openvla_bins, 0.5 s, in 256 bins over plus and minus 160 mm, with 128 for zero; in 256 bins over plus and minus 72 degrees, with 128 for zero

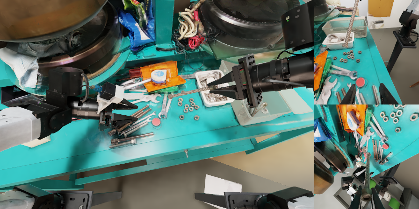R 140 -43 380, -69 10 72, 31 93 18, 16. L -69 25 454, 95 11 29, 4 88 -47, 37. Camera 551, 0 -47 -88

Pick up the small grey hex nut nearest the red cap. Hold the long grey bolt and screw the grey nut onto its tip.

201 104 120 168 154 87 0 128 128 128 128 128 128 102
